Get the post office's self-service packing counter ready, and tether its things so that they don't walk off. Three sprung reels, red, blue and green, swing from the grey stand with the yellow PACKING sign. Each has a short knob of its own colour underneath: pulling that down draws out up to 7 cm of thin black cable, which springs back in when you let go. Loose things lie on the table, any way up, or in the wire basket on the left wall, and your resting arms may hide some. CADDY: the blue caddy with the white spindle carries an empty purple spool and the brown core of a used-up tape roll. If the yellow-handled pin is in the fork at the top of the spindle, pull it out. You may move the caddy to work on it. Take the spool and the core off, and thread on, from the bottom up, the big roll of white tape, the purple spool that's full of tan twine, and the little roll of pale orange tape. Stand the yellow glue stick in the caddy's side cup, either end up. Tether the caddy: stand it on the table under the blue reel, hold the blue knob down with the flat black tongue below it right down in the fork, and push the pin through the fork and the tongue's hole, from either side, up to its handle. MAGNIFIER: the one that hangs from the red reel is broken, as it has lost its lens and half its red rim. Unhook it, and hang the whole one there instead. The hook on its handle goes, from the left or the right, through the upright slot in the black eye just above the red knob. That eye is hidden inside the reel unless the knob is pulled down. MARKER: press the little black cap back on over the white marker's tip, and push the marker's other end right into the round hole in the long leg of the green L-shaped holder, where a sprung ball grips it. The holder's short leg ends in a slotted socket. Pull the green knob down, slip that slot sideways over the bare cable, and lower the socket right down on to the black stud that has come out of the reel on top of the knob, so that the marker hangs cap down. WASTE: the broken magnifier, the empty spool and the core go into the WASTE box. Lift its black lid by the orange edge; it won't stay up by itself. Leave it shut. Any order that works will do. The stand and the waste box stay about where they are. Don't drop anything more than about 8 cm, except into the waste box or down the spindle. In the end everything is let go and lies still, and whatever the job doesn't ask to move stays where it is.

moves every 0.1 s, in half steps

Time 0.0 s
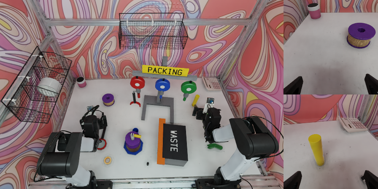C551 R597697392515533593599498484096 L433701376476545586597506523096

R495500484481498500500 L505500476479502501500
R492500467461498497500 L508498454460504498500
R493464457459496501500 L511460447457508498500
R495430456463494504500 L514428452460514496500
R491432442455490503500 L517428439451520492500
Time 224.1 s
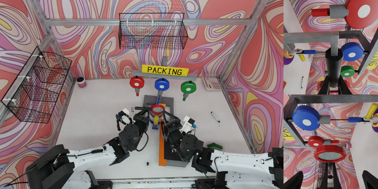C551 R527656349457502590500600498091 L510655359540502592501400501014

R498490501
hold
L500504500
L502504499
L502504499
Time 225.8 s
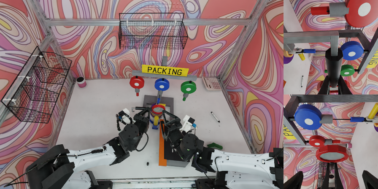C551 R527655349456502590501600499091 L511656359541502591502400501014

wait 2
R492496514500496504500
R485492525503494510500
R480496537503494510500
R475502540502494508500
R476498538501496506500
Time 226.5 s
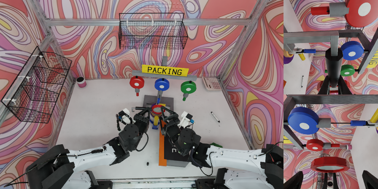C551 R526656355456502590501600498091 L511656359541502591502400501014

R476492535501498509500
R479490524501498509500
R485494518500498507500
R491498508501498506500
R493498504501498506500
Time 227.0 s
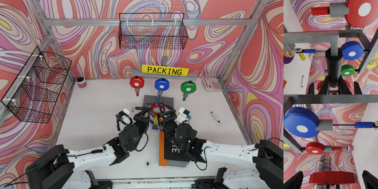C551 R523655360457502590500600498091 L511656359541502591502400501014

R494500501
R496500500
R496498500501498506460
R497500502500498504460
R498500501500500504460
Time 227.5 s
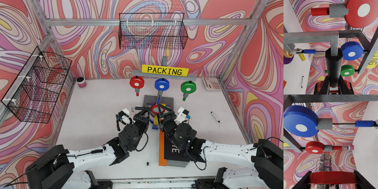C551 R522655360456501590500600499064 L511656359541502591502400501014

R500500500500500504460
R500498500500500504460
R500498500499500503460
hold
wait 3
L501502502499500498526
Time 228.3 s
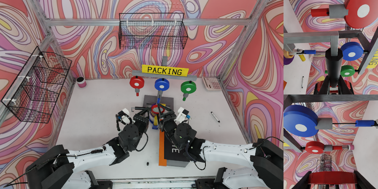C551 R522655360456501590499600499064 L510656359541502591502400501013

L501502502499500498526
L501502502499500498520
hold
hold
hold
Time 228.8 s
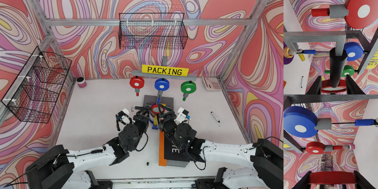C551 R522655360456501590497600498064 L510656359541502591501400501038

L483508475498496504500
L463514450496494509500
L460506436499494505500
L462492439502496499500
L477496460
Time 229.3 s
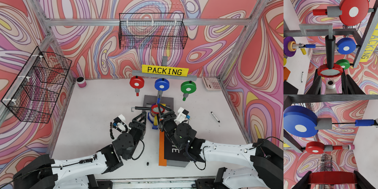C551 R522655360456501590498600498064 L506654349542500591499400500038

L486512473498498504500
L493516488497498506500
L492516495497498506500
L494512497497496506500
L494510497499498505500
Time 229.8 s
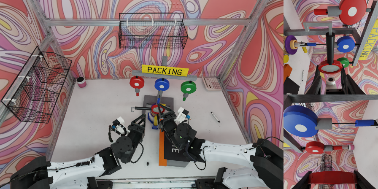C551 R522655360456501590498600498064 L506654347542500591500400500038

L494510497
L495508499
L495508499
L497506499
L497504499
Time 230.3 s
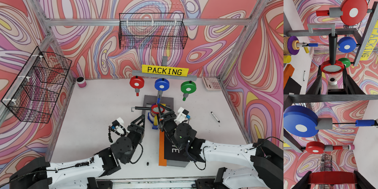C551 R522655360456501590498600498064 L505655347541501591501400501038

hold
hold
hold
hold
R500510493511504475490 L520520491477524500500
R501518486520506451490 L537540480454548501500
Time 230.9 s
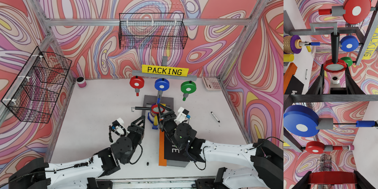C551 R522655360456501590503600501064 L505657346545506589503400505038

R500526481526506434490 L532530476442558492500
R496534474527504428490 L525510476438560486500
R496536474528502425490 L517504474437560484500
R496534477530502424490 L512502472435562485500
R494528478532502425490 L507510473434560486500
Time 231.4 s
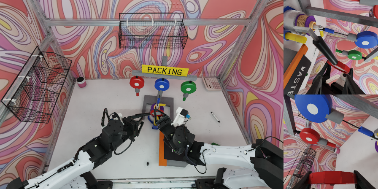C551 R521657356457502590541589518064 L503659347567529568503407536038

R491528477532502425490 L505514474432560487500
R489528477532502425490 L503512473435560488500
R489530477530502424490 L500508472437560488500
R487524478531504426490 L495500468441560486500
R486518480532504428490 L491494466441558483500
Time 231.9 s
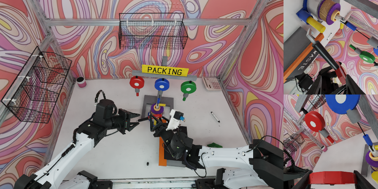C551 R518658352457502590573559534064 L499663349582546534513427567038

R483514482533504430490 L490494467440556482500
R481504483533504434490 L487492466439552480500
R480502482531502438490 L488486472443548478500
R479500480529500443490 L487480478445544477500
R480504482524498451490 L491482505453532479500
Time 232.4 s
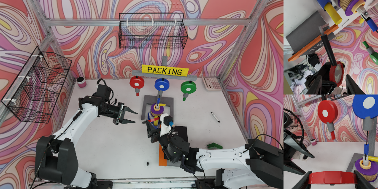C551 R515659348457502590589519542064 L496664353588547497530450581038

R478510483521498457490 L496486528458522480500
R482510490516498468490 L517494518468516484500
R485508495512500477490 L539500503474514487500
R490504499506500487490 L541498467475510489500
R490502499504500495490 L536496446473510490500
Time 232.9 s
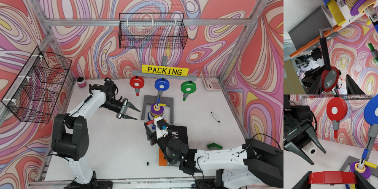C551 R513660346456503590590499544064 L500668356588543481538457582038

R492504498 L520492458474504492500
R492506498 L508488470477498493500
R492506498 L504478484482496492500
R495504499 L503478485483496491500
L504478486483496491500
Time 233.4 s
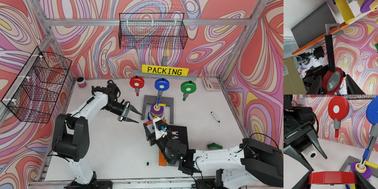C551 R513661346456503590590498544064 L501669353588543478540460583038

L504478486483498491500
L502482487486498492500
L501486490488498495500
L501492495494498497500
L501496497
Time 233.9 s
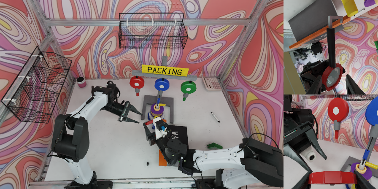C551 R513660346456502590590498544064 L501666351590538477537465586038

hold
hold
L498504501
L499504503
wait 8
L517520513499500494500
L535536524496498486500
L544538516494498485500
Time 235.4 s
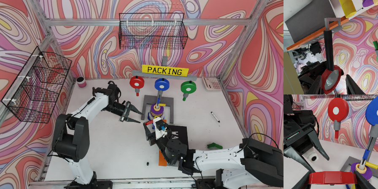C551 R513660346456502590590498544064 L503668352590536478536463586038

L549532504495500487500
L546514496497500490500
L543506491499502491500
L533498490500502493500
L523490489501502495500
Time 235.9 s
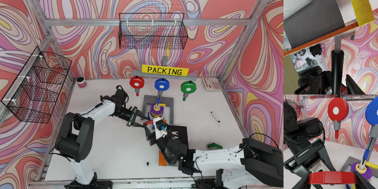C551 R513660346456502590590499544064 L511676349591533474536468587038

L513484495503500494500
L508482498503500494500
L504484500
L504486500
L503486498502500496462
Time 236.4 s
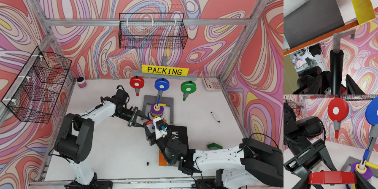C551 R512660346456502590590499544064 L512675349591532475536467587027

L503486498502500496462
L502488496502500496484
L502488496501502497487
L502488496501502497487
L502488496501502497487
L503488498
L502490496
L503490498
L503490498
L503490498
L503490498
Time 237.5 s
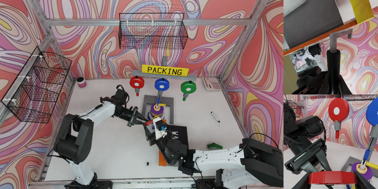C551 R512660346455502589589499545064 L512675350591532475535466587014

L503490498
L503492498
L503492498
R500504500 L503492498
R500504500499500498526 L503492498
R500504500499500498526 L503494498
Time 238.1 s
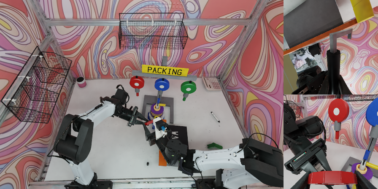C551 R512660346455501589589499545077 L512674349592531474536466587014

R500504500499500498523 L503494498
R500504500 L496508509
L492518514499496505490
L494520513499496505490
R525512476500504496500 L494520510499496505490
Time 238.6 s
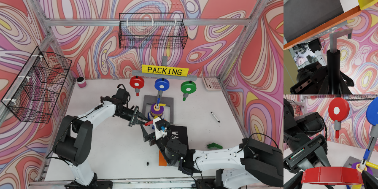C551 R512660346456502590590498544089 L513671348592528473536465586014

R550520452498508492500 L494520510499496505490
R552510439500506496500 L497520506499498505490
R545492439501502502500 L499518505
R527490459 L499516503
R515504470500500500500 L498508501
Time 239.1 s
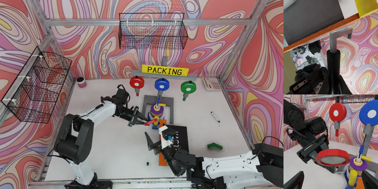C551 R517658335455501589589500545089 L513673349592530473536467587014

R511514484
R511516491
R511514496
R511514496
R509514495
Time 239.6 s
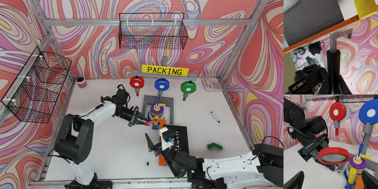C551 R517659334455501589589499545089 L513674349591531474536467587014

R507510496
R505502497
hold
hold
hold
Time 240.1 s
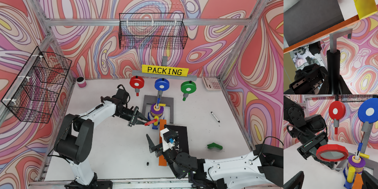C551 R519660334455501589589499545089 L513674349591531474536467587014

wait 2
L482512506523502503490
L464522514546504508490
L451528524563504512490
L449526528572506511490
L455518534582506512490
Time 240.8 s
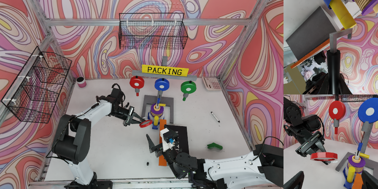C551 R519660334455502589589499545089 L506677353590540483539446575014

L457512542588508511490
R491492512504472507460 L460508549590508512490
R482484525508442514460 L461506556590508512490
R485482576508448514466 L462504557590506514490
R479472610511462514486 L463502559591506513490
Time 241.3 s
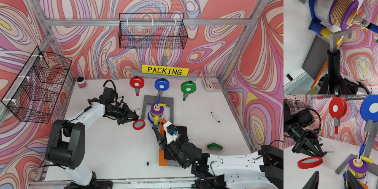C551 R521662341446502584584499554043 L498680360587550500545423545014

R447482619508470509493 L465494563591506513490
R424486624506474506500 L466488569594506514490
R415474620508480509500 L468482572596506513490
R423464617510486513500 L468478572597506515490
R432468598509492511500 L471474573599506514490
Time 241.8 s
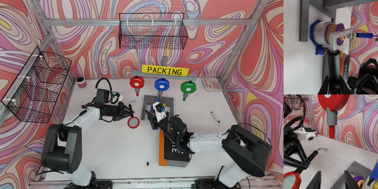C551 R511668370441506580580499560036 L490681370583551523552415501014

R441476581507494508500 L472468575600504515490
R460480549506496506500 L474470574600504515490
R476486530503496505500 L476470574600504515490
R490488518 L475462573601504514490
R493484516 L477458572601504514490
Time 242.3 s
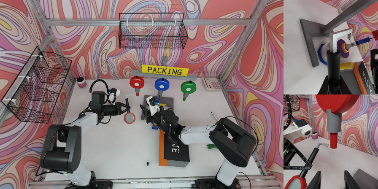C551 R505668377439506579579499561036 L485681379581541543557428461014

R495482515505500504500 L481456562603506513490
R495482515505500504500 L485456553602508512490
R497482515505500504500 L485452546603508513490
R497482515505500504500 L486448543603508513490
R498484513 L486450536600508513490
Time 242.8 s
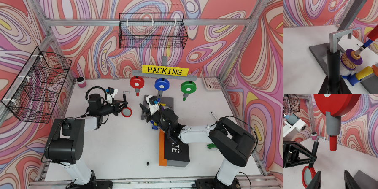C551 R504668378439505579579499561036 L481681387580526555560454434014

R498488508 L487454529598508512490
R497492502 L487464522585504510490
R497494499 L485468518575500509490
R500494500 L503474512558498508490
R500494500 L518478510545496506490
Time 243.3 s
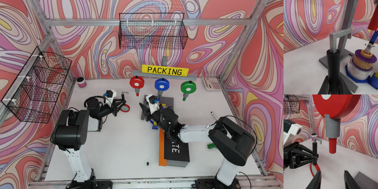C551 R504667379439504579579499561036 L478682391580509559560484422014

R500494500 L533468501537500504490
R500496500 L540460497532500502490
R500496500 L530460496526500501490
L514466501523496500490
L502468503521494499490
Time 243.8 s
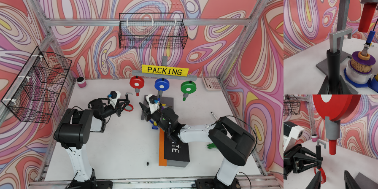C551 R504666379439503579579499561036 L484681391581506558558491419014

L498468504521494499490
L499470503519496500490
L499470503519496500490
L501472502516496500490
L501476502513498499490
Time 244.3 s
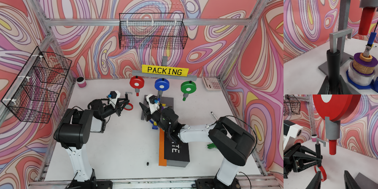C551 R504666379439503579579499561036 L484680391580503560560495420014

L502480499511498498490
L500484500509500499490
L500490500
L500494500
hold
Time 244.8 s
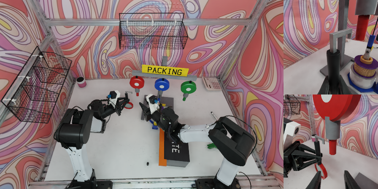C551 R504666379439503579579499561036 L484678391580500560560498420014

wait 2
R493496511497500499500 L509494499504500502490
R483490522496498498500 L518488499508500505490
R475486533 L524490497508502505490
R475494536495498496500 L524496497505502504490
R475508536494500494500 L513502499
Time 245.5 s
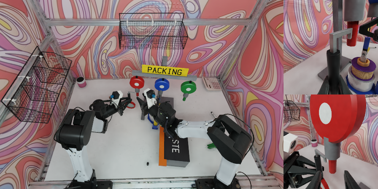C551 R500660384439500579579500561036 L488676390582499558558503419014

R475520533494500494500 L505504504
R482522525494498494500 L500504504
R488518519494498494500 L499504505
R494514510495498496500 L498504504
R496510505495498496500 L499504503
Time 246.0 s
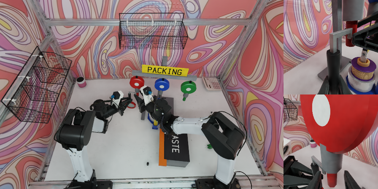C551 R497661388439500579579500561036 L488676390581499558558504419014

R497514499495498496500 L499504503
R500514500495498496500 L499502503
R500514500495498496500
R500514500495498496500
R500512500
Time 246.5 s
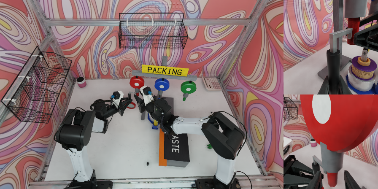C551 R497662388439502579579500561036 L488676390581501559559502419014

R500508500
R500504500497500499471
R500502500500500500471
R500500500500502500486
R503498501500502500494
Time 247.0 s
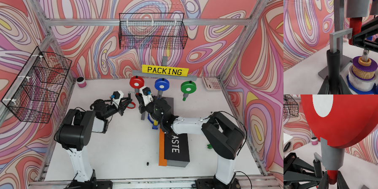C551 R496663388438503578578499562014 L488676390581501559559502419014

R503498501500502500494
R501498502500502500494
R503510498502502503490
R507520496507502508490
R505536497503502505490
R503552498501502502490
R502558496497500495490
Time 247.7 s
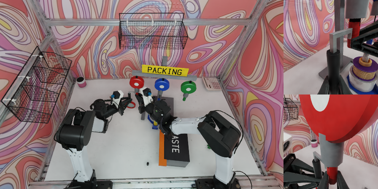C551 R496664389438499579579501562014 L488676390580500560559502420014

R504562495493500492490
R506556494493500492490
R506554494492500491490
R505552492492500491490
R505550492492500491490
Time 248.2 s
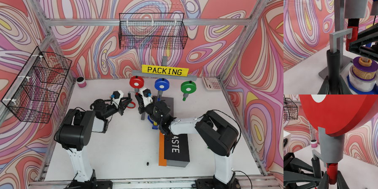C551 R496665389438498579579501562014 L488676390580500559559502420014

R505550492492500491490
R505550492492500491490
R505544492493500492490
R504532495494500494490
R501520497495500496490
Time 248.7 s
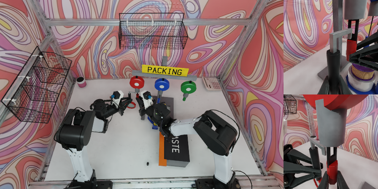C551 R497670388438501579579500562014 L488676390581500558558503419014

R499512498
R500508500
R500508500
R500508500
R498508501
R500508500
R500508500
R500508500
R500508500
R500508500
R500508500
R500506500
R500506500
R498506501
R500506500
R500506500
R500506500
R500506500
R500506500 L499506494495498496490
R500504500 L497508488491494493490
R500506500 L497510488491494493490
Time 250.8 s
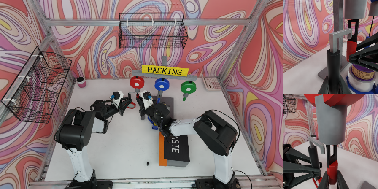C551 R497671388439502579579500561014 L488676389580500560560502420014

R500504500 L498508489491496493490
R497504499 L498502497494498494490
R497504499 L498502497495498496490
L502504499
L506506499
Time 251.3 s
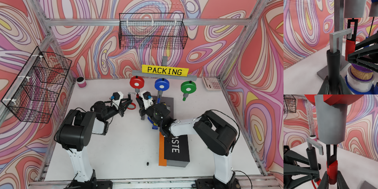C551 R497671388439502579579500561014 L488677389579500561561500421014

L511500503498498501490
L514496508501500502490
L508496509
L503498510
L499500510
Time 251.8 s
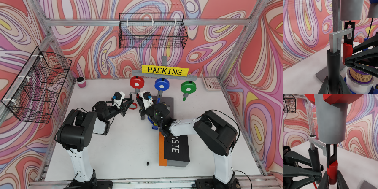C551 R497671388439502579579500561014 L490676389580499561561500420014

L501502509
L501500509
L501500509
L500502507
L500504504
L499504503
